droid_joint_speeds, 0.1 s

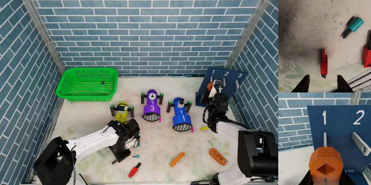R joints -2 91 42 40 11 1, 466 -353 192, 96 -23 -17, -23 -97 1, 40. L joints -45 88 55 -62 -1 7, 161 143 55, -5 7 -100, -79 -61 0, 46. Camera -106 45 886, 63 0 -78, -1 -100 0

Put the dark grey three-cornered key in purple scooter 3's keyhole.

[0.01, 0.01, -0.01, 0.01, 0.00, 0.01, 1.00, 0.00, 0.00, 0.00, 0.00, 0.00, 0.00, 0.52]
